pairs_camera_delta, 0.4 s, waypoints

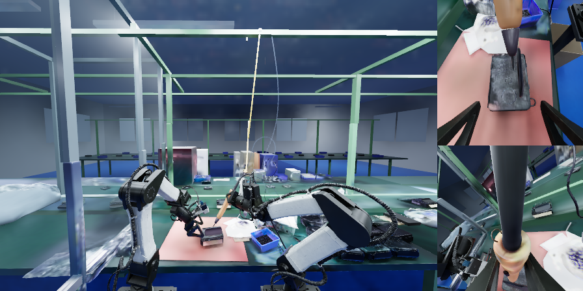R 64 286 730, -47 10 88, 75 56 34, 34. L -91 443 701, 71 69 14, 15 5 -99, 93. Camera 562, 0 -100 -6

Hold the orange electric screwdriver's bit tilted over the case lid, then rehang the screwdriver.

R: position x=+5 y=-13 z=+2 rotation rx=-0.2 ry=-0.1 rz=-0.2 grip=-34 | L: position x=+0 y=+0 z=+0 grip=+1
